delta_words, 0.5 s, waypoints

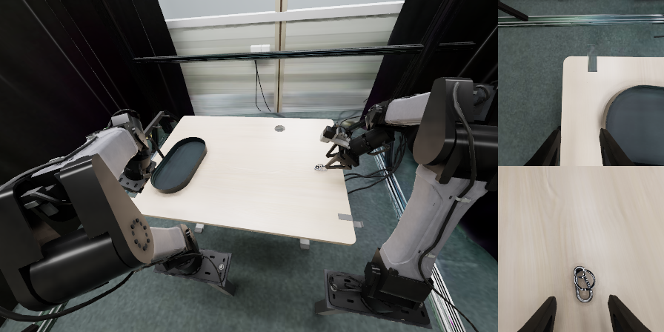R 241 502 438, -61 77 20, 33 2 94, 53. L -394 428 323, -55 83 10, 18 0 98, 41. Camera 556, -7 75 65, 100 9 0

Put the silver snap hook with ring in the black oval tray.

R left 5 down 47 away 6 tipaway 1 ccw 4 close 5 L open 1
